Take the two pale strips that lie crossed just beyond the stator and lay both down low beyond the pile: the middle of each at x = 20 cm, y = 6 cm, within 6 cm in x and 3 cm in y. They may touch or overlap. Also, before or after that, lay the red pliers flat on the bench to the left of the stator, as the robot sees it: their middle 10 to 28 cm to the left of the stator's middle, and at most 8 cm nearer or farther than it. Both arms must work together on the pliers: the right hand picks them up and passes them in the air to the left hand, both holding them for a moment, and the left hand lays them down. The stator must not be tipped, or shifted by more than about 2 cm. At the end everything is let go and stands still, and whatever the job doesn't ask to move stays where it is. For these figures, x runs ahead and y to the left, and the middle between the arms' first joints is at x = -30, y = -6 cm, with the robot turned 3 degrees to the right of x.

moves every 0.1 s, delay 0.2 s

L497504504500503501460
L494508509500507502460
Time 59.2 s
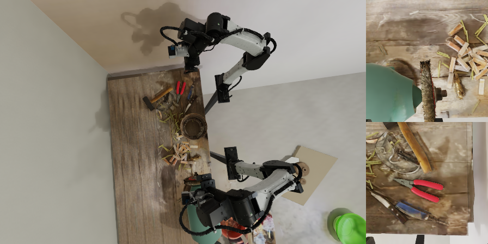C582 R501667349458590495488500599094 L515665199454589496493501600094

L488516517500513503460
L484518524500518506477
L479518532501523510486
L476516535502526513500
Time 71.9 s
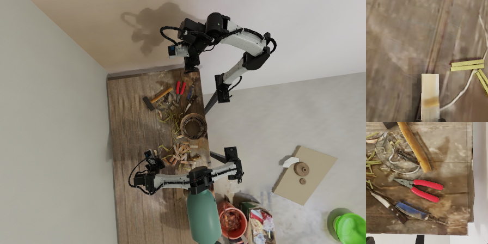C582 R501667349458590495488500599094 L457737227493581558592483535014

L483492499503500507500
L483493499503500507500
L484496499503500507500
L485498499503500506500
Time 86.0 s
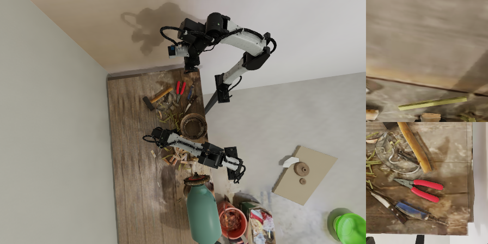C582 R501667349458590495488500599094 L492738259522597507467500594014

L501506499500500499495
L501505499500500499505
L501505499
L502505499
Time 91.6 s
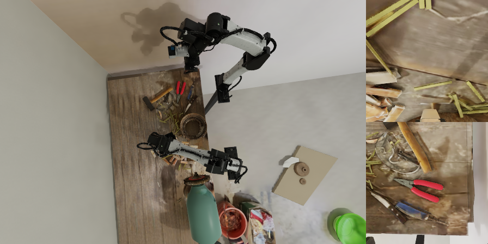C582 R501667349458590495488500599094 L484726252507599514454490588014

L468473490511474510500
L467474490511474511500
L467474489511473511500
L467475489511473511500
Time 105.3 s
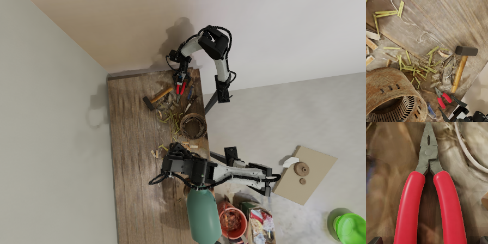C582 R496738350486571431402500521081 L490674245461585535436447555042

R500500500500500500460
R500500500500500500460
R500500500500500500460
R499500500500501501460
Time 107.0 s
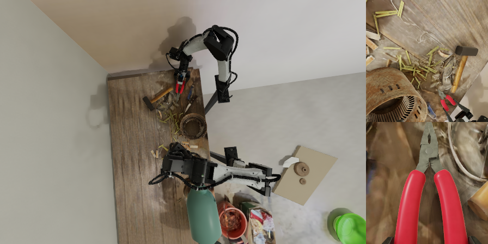C582 R494729350478574437403486518060 L490674245461585535436447555042

R491444473510510517490
R493446462509517514490
R491446457508523513490
R489447457508527513490
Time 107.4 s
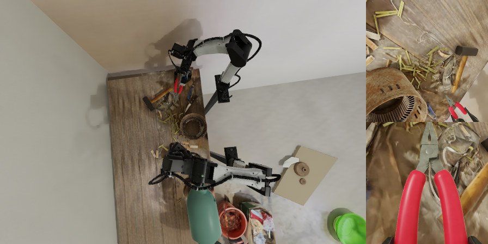C582 R494712340464576446407467516060 L490674245461585535436447555042

R486447459507531514490
R484448461507534515490
R483449462507536516490
R480452467503533517490
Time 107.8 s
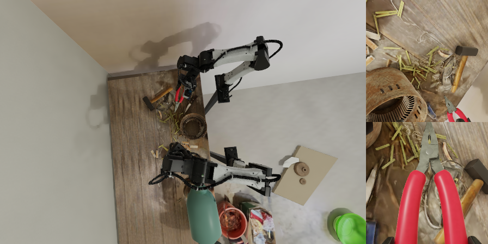C582 R498700320452578460412458523060 L490674245461585535436447555042

R476449473499530519490
R477452475496527518490
R476460486495522515490
R481463479493517514490
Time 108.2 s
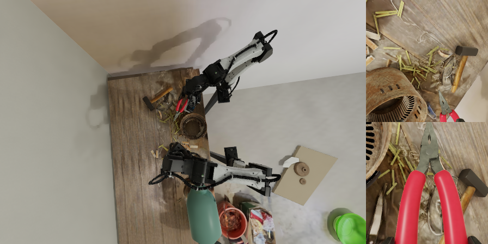C582 R499694307442578476420451534060 L490674245461585535436447555042

R485465474491513514490
R488465463490511514490
R487466469489509513490
R485465468488510514490
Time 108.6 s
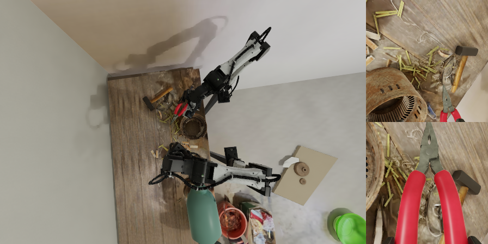C582 R501692298439577479423449538060 L490674245461585535436447555042

R485464464487510514490
R486463455486510515490
R485464462486509514490
R484463465485510515490
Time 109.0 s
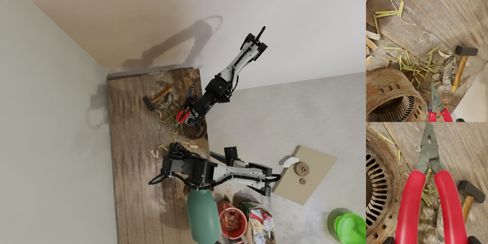C582 R503692288438576479424449539060 L490674245461585535436447555042

R483461466485510515490
R483460463484509515490
R484461463484508515490
R483463472485508514490
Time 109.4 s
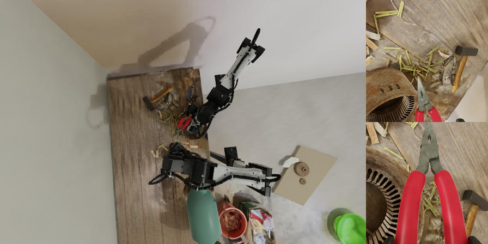C582 R505692279437574479425448541060 L490674245461585535436447555042

R482463475485508514490
R482463476485508513490
R483463476485508513490
R483463477485507513490
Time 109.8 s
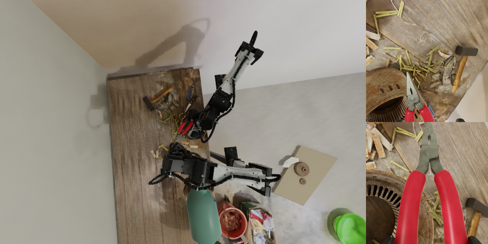C582 R505691274435573478426448543060 L490674245461585535436447555042

R484464478486507513490
R483464479486507513490
R483464478486507512490
R483464481486507512490
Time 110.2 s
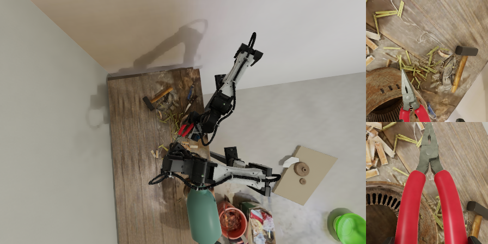C582 R506691271434572477427447544060 L490674245461585535436447555042

R483464484486507512490
R483465486487506512490
R483465487487506512490
R483465487487506512490
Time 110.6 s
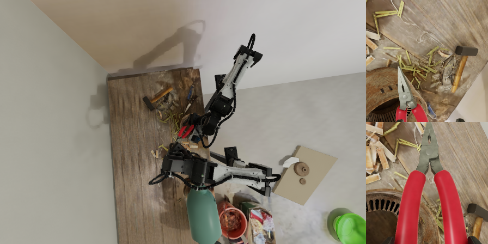C582 R506691270434571477428448545060 L490674245461585535436447555042

R483466487487506512490
R485468487488505511490
R488475489490504508490
R492483492492503506490
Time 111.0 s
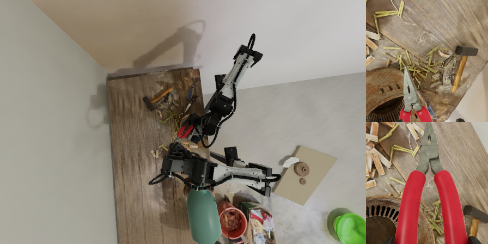C582 R503686268429567476432446550060 L490674245461585535435447555042

R495491495495501503490
R498497497497500501490
hold
hold
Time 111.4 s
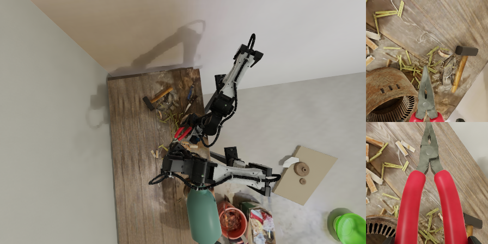C582 R501682266426561474436446555060 L490674245461585535435447555042

R501502501
R501502501
R501502501
R501502501
R501502501
R502502500
R502502500
R502502500
R501502501 L500507506500501499500
R501502501 L501513510501502498500
R501502501 L500516512
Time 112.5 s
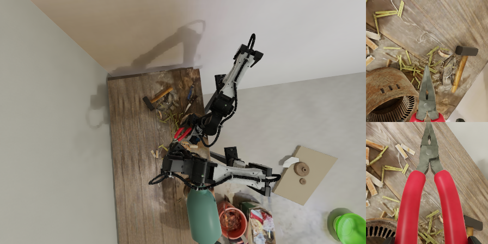C582 R501682266426561473436446555060 L490674245461585535436447555042

R501502501 L498519510
R501501501 L495517509502500500500
R501501501 L492514508
L492511506
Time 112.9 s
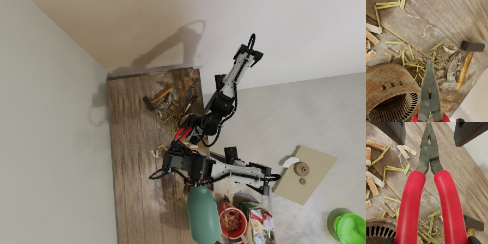C582 R502682265426561472436447555060 L491678248465586536435450557042

L491509506
R500501502 L491510506
L491510506
L491512506
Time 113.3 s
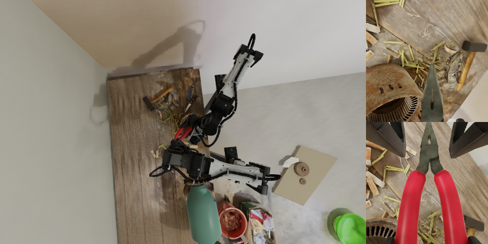C582 R502682265426561472436447555060 L490680250465586537435449556042

L492510504
L493507503
L494505502
L495504502
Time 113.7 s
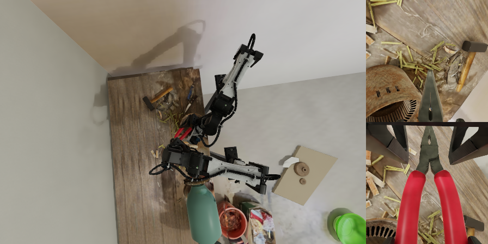C582 R502682265426561472435447555060 L490682251465586537435449556042

L495504501
L495505501
L496504501
L497502501
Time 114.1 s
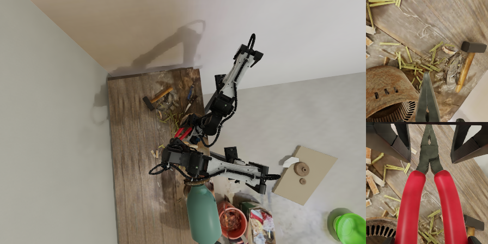C582 R502682266426562473435447555060 L489683251464586537435448556042

hold
hold
hold
hold
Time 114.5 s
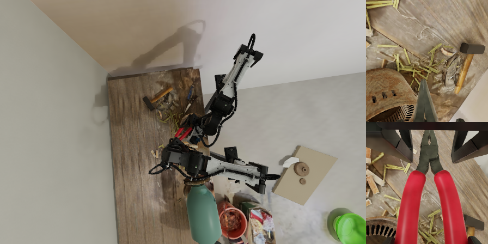C582 R502682266426562473435447555060 L488683251463585538436447555042

hold
L502501498500500499460
L503502497500500499460
L503501497500501499478
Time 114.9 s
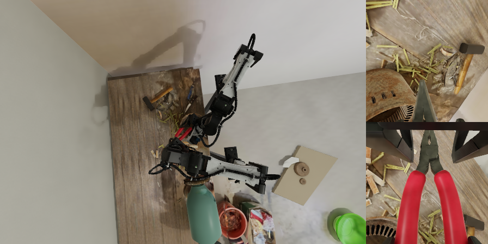C582 R501682266426562473436447555060 L488683251463585537435448556022

L502500498500501500482
L502499498500501500482
L502499498500501500482
L502499498
L502499498
L502499498
L502499499
L502499500
L502499500
L502499500
L502499500
L502499500
R500499499500500501529 L502499500
R500499499500500501529 L502499500
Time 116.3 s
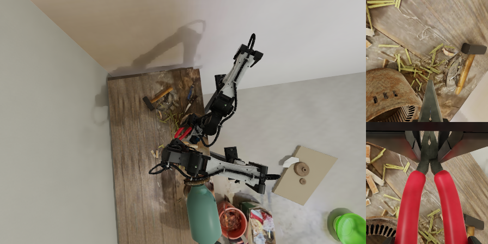C582 R502683266426562473436447555060 L488684251464585537435448555018

R500499500500500501525 L502499500
L501497500
R499504499 L499496500502498500490
R499504499 L499496501502497500490
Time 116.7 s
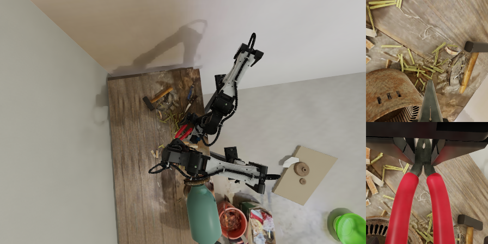C582 R502681266426561472436447555087 L489685251465586537437449558018

R505498500 L499496501502497500490
R512491502 L499496501
R521482508 L504498497500501499490
R527472516501502499500 L509501494498504499490
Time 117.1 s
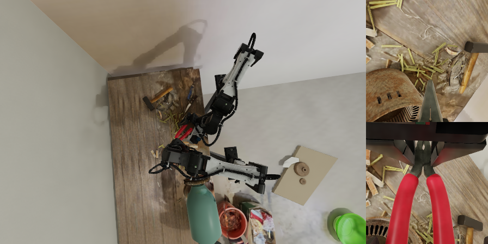C582 R503681265426561472435446554087 L489685251465586537436449557018

R521472519500504499500 L509501493497505499490
R512479532497508496500 L515504490495508498490
R504492544496512493500 L521506487493511497490
R502500548496513491500 L524507485493512497490
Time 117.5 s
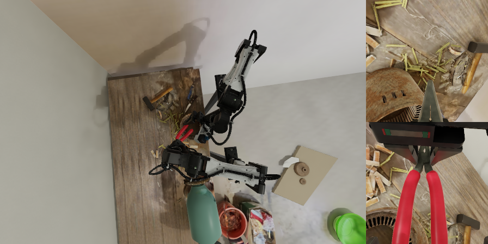C582 R509672267426559469435448555087 L491686249467587536436452559018

R500505551496513489500 L528509483491514496490
R500512551496512487500 L530510481490516496490
R500517550496511486500 L531511480489517495490
R502517549495510486500 L532514479488518494490
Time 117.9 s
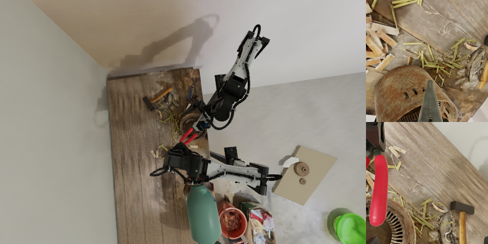C582 R508668281424560473441455567087 L496688244474591534441458569018

R503516547494509486500 L532515479488518494490
R504515545494508486500 L531517478487518494490
R504515544493508485500 L529519478486516495490
R505515543493507484500 L527521479486516495490
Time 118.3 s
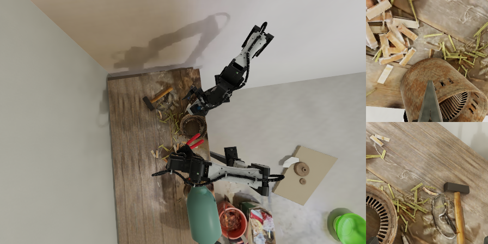C582 R505668298425563478448465578087 L504692240483594530450466580018

R505516541493507484500 L526522481486515496490
R506516540493506484500 L524526483487512498490
R507516538492505485500 L522531484488510500490
R507515537492503485500 L517532486489508503490
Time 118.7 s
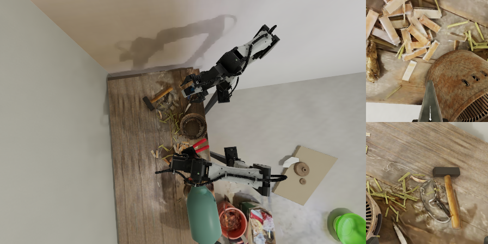C582 R503668313428567482457477587087 L511699236491597523459476588018

R508513535492502485500 L508535490489507506490
R508512533491502485500 L503538494490507508490
R508509524491500487500 L499534496490507508490
R507505516491498490500 L497532497491506508490
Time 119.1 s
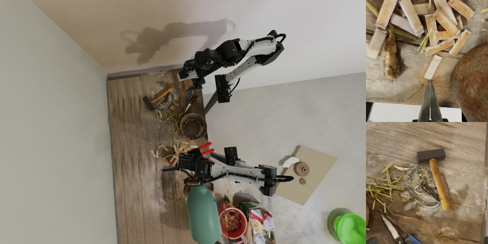C582 R501670330433573487468487594087 L518711233494598517463482591018

R506505508492496491500 L494528497491506508490
R505505505493496491500 L495526497491505508490
R505503503493496492500 L496522496492505507490
R505503499494496494500 L495514496493504506490
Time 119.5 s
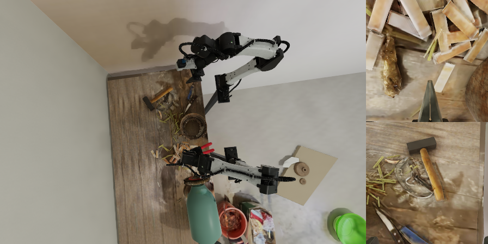C582 R501670338436575486471493596087 L520721234492599513467485593018

R506503495495496495500 L495511495494503506490
R506504492496496495500 L496510496494503505490
R506504493496497495500 L499512496493504504490
R505504493497497495500 L499511496493504504490
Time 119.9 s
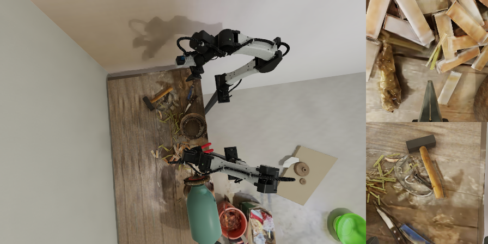C582 R501670339437576484471496596087 L520725234489599511469486594018

R505503493497497495500 L499510496493503504490
R504503495497497496500 L499510495494503504490
R503502497498498497500 L499510495494503503490
R502501498 L499508495494503503490
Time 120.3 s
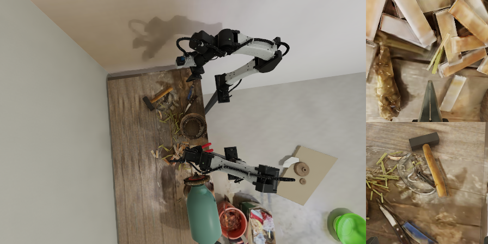C582 R502671338439577482469498595087 L520728234488599510471487595018

L498505496494503503490
L498503496494502502490
L499503495495502502490
L499503495495502502490
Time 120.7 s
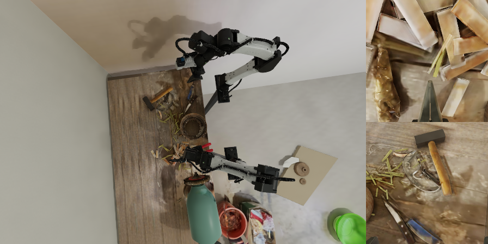C582 R503671337441578480467500595087 L520730234487599509471487595018

L499503495495502501490
L500502496495502501490
L500501497497502501490
L500501498
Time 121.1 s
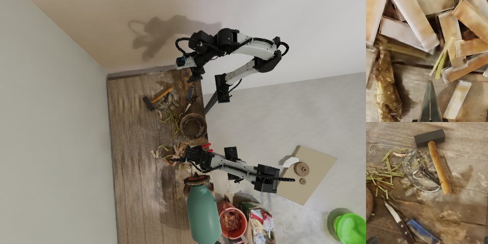C582 R503671338441578480468500595087 L520730233486599506472490595018

hold
hold
hold
hold
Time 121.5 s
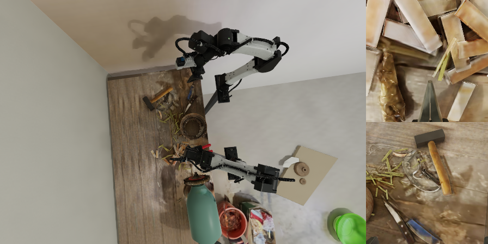C582 R503671338441578480468500595087 L520730233485599505474491596018

L501507500499499497490
L502513500499499495490
L502517500498499494490
L503519500498499493490
L503517501498499493490
L502515501498499493490
